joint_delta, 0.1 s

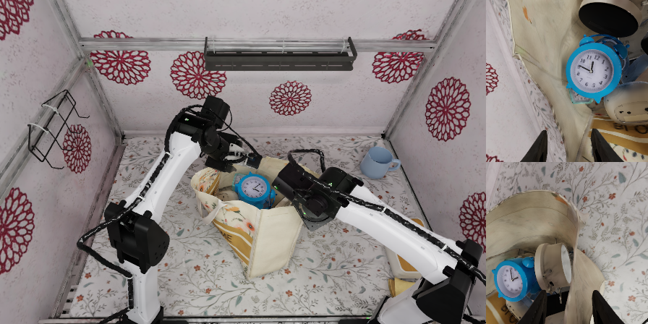R joints 48 91 92 -80 25 108, 260 -120 228, 46 -16 -88, -81 -48 -34, 45. L joints -24 113 122 -71 15 90, 404 76 254, 31 -42 -85, -80 37 -47, 45. Camera -128 62 891, 64 -1 -77, -1 -100 0

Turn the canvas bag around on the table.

R502493493495507489501 L509514488554498441501
